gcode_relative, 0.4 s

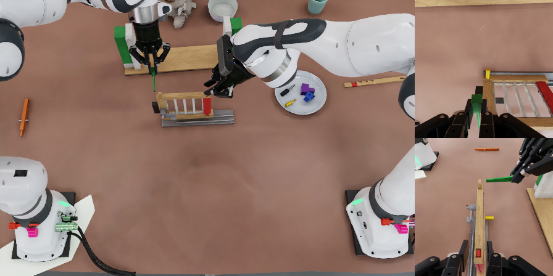R 347 0 189, -3 70 -71, 100 4 0, 28. L 428 181 177, -44 -4 -90, 7 -100 1, 14. Camera -298 -1 1232, 41 1 -91, -1 -100 -1

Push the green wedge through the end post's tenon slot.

T1 G91 G1 X0.0 Y0.3 Z0.3 A0.0 B0.0 C0.0 S28.2
T2 G91 G1 X-1.9 Y-13.1 Z-0.5 A0.3 B0.1 C-0.9 S0.0
